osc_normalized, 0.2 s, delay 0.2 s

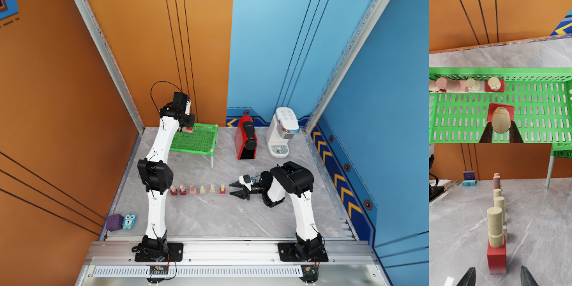R 274 -18 40, 1 100 -9, 100 -1 -2, 42. L 560 212 244, 62 -8 -78, -14 -99 -1, 15. Camera -124 66 892, 64 0 -77, 0 -100 -1

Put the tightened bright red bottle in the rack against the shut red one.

[0.000, 0.000, 0.000, 0.000, 0.000, 0.000, 0.11, 0.001, 0.001, 0.003, 0.000, -0.004, 0.001, 1.00]
